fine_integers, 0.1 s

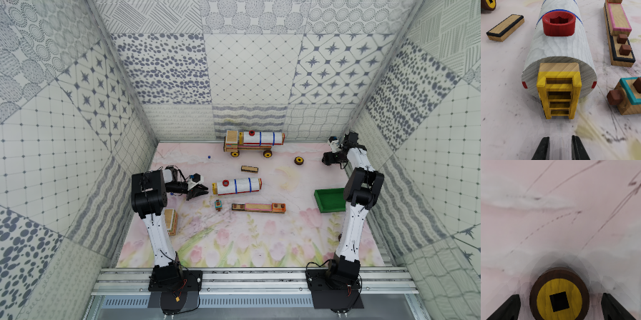R 585 -460 31, 49 6 -87, 14 -99 1, 69. L 388 229 29, 10 -90 -42, -99 -12 0, 19. Camera -112 59 894, 63 -1 -78, -1 -100 0
58469,-46015,3120,-30001,-2098,-8005,6945,38821,22910,2859,16280,-14417,10338,1946

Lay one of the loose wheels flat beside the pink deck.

58760,-45924,1829,-29960,-1918,-7938,7000,38825,22910,2870,16299,-14395,10315,1904
